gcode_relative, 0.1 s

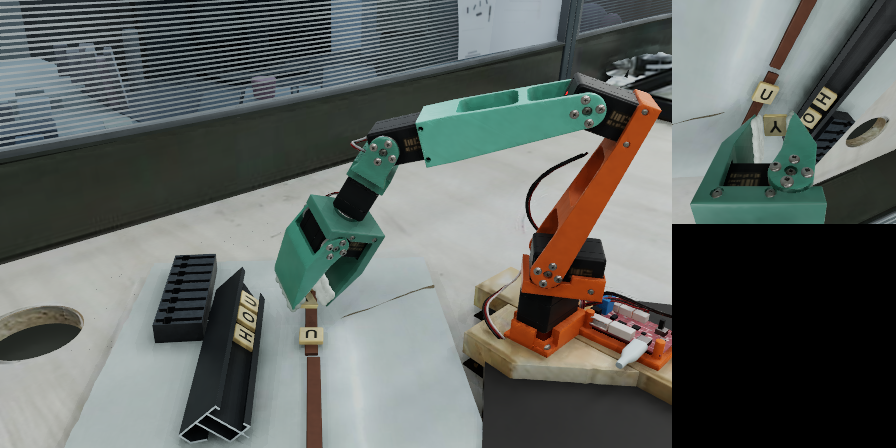R 178 8 62, 48 -4 -88, 66 67 33, 16. Camera 53 400 298, 21 -88 -42, -97 -23 -1

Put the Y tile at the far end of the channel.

G91 G1 X-0.9 Y5.2 Z1.0 A-1.1 B-1.7 C3.5 S1.9
